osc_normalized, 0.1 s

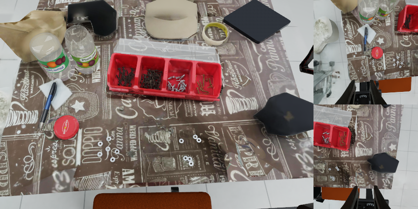R 260 -285 254, 35 3 -94, 6 -100 -1, 25. L 246 285 255, 33 -3 -94, -9 -100 0, 24. Camera 54 0 559, 43 -4 -90, -5 -100 2

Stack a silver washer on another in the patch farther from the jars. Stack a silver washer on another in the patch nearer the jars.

[-0.018, 0.066, -0.061, 0.004, 0.035, -0.002, 0.49, -0.025, -0.064, -0.060, 0.003, 0.034, -0.006, 0.49]
